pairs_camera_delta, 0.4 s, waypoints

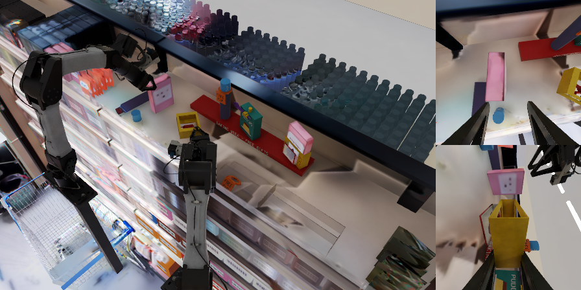R -77 -45 1271, -20 -70 69, 2 -71 -71, 36. L -265 -237 1335, 45 24 86, 66 56 -50, 60. Camera 1023, 0 -66 -75

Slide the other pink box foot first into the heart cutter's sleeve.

R: position x=-1 y=-25 z=-22 rotation rx=+4.0 ry=+4.9 rz=+3.3 grip=-36 | L: position x=-15 y=-19 z=+11 rotation rx=+4.8 ry=+5.2 rz=-2.6 grip=+1
